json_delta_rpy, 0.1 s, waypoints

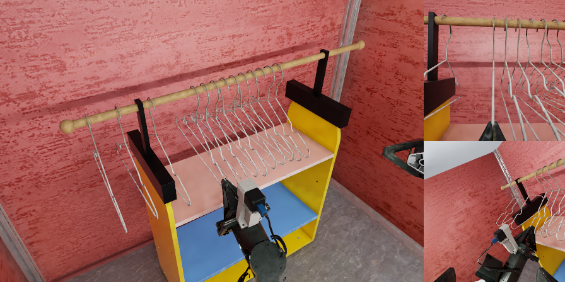R 212 -103 629, 56 81 18, 77 -43 -46, 70. L 416 111 504, 89 -3 45, -4 -100 2, 2. Camera -2 351 952, 73 -37 -57, -47 -88 -3

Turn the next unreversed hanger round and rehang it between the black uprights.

{"right": {"position": {"x": -0.7, "y": -0.2, "z": 0.4}, "rotation": {"roll": 0.1, "pitch": -0.6, "yaw": 0.0}}, "left": {"position": {"x": -16.2, "y": 4.6, "z": 38.6}, "rotation": {"roll": -0.1, "pitch": -0.1, "yaw": -0.4}, "grip": 0.00}}
